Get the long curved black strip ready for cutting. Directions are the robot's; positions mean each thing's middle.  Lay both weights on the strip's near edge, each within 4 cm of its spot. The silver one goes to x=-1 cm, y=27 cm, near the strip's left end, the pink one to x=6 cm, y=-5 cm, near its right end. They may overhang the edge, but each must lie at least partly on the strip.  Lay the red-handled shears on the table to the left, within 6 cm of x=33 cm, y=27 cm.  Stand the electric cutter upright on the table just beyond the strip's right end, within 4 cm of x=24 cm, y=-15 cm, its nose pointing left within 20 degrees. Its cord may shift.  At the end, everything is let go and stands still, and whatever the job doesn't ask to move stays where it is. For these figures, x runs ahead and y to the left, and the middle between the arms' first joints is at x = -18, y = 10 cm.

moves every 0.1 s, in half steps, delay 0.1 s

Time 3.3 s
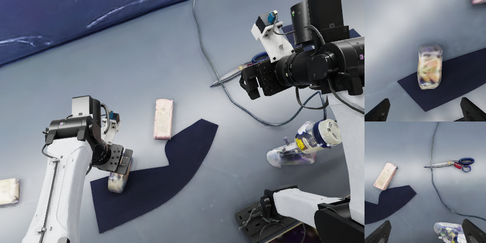C568 R544623332477586546591502542094 L450674292501600500598499480095

L503498495
hold
hold
hold
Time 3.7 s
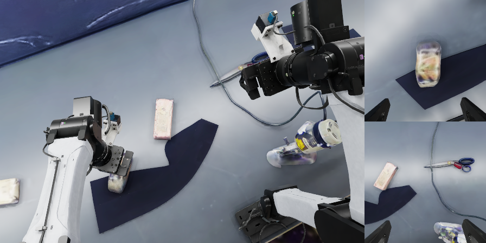C568 R544623332477586546591502542094 L451675291501600498598498480095

L498498504
L498498504
L498498504
L498498504
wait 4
L504530502500502500500
L509560505500506500500
L508560502
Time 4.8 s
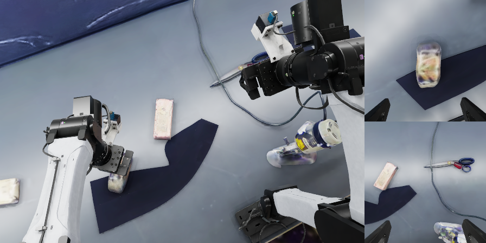C568 R544623332477586546591502542094 L451675292501600499598499479095

L511576501500506500500
L511580506502506501500
L507568504
L506564506
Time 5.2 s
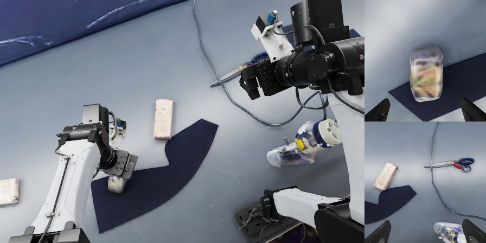C568 R544623332477586546591502542094 L452686291501600497597498477095

L503558506
L503552504
L503544499
L503530499
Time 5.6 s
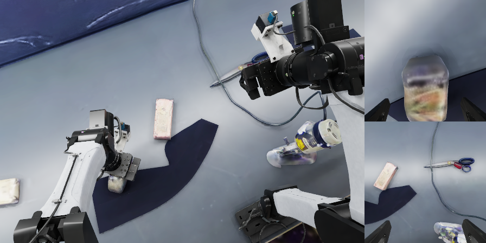C568 R544623332477586546591502542094 L452694292501600497597498476095

L504522497
L503518495500502500460
L503516490500502500460
L504514488497502501460
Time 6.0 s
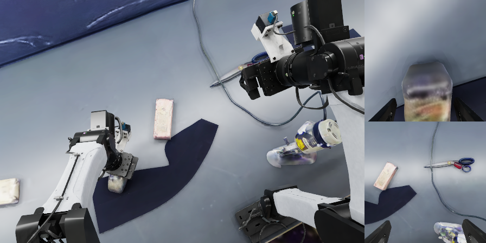C568 R544623332477586546591502542094 L452695293501600499597499476067

L502514488497502501460
L499512488497500501460
L499512488497500501460
L498512487497500501460
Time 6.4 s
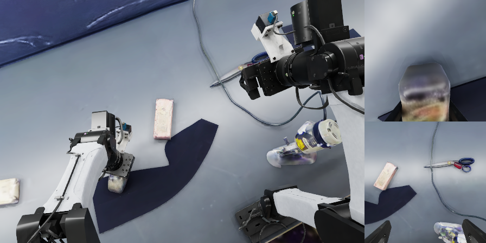C568 R544623332477586546591502542094 L453696293502600499597498475051

L499492486
L500472487
L499432488
L499392488
L499396493
L498410504506500501490
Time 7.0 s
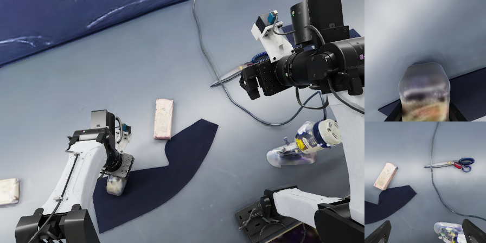C568 R544623332477586546591502542094 L453692291502600494597497475051

L500432504511500501490
L500442500509500500490
L501444503511500501490
L501444507511500501490
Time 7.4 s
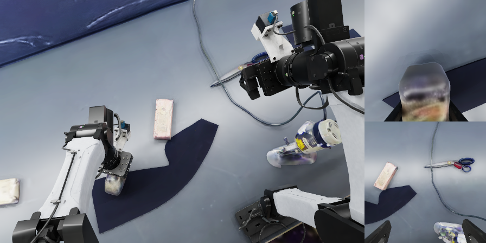C568 R544623332477586546591502542094 L453689291502600493597497475051

L499448511512500502490
L500460513511500501490
L500480509506500501490
hold
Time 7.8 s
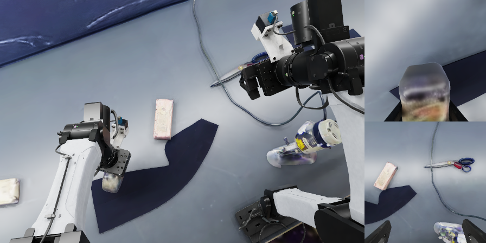C568 R544623332477586546591502542094 L453682292501600498597499475051

L500506500
L501506503
L501506503
L501506503
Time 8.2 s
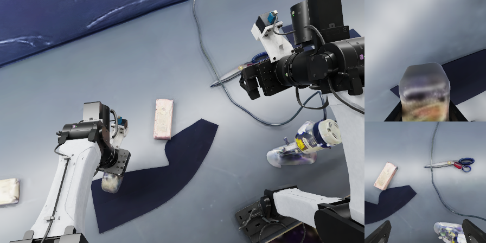C568 R544623332477586546591502542094 L453682291501600498597499475051

L500506504
L500506504
L500506504
L501506503
L500506500
L500506500
L499506497
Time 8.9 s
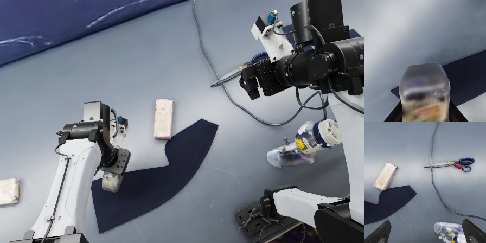C568 R544623332477586546591502542094 L453682292501600499597499475051

L499506497
L499506497
L502506471498510499490
L503506447498520499490
L507504420498530499490
